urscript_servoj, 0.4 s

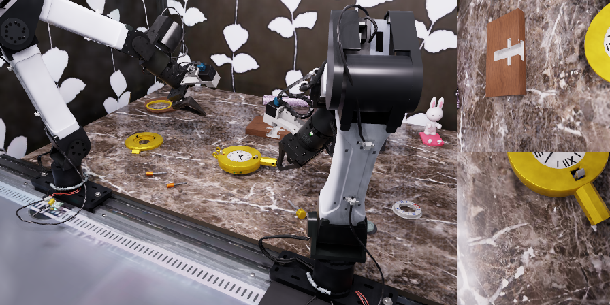R joints 22 74 40 -33 -27 -49, 224 -133 85, 15 55 -82, 97 -24 2, 32. L joints -19 74 47 -16 17 70, 326 135 148, 53 -51 -68, -81 -7 -59, 79. Camera -500 -400 527, 76 44 -48, 49 -87 -1
servoj([0.3830, 1.2893, 0.7030, -0.5835, -0.4637, -0.8591]) # right
rq_move(167) # right
servoj([-0.3320, 1.2957, 0.8158, -0.2798, 0.3045, 1.2144]) # left
rq_move(41) # left

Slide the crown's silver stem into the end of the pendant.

servoj([0.3499, 1.0382, 0.5221, -0.6284, -0.3690, -0.6340]) # right
rq_move(39) # left
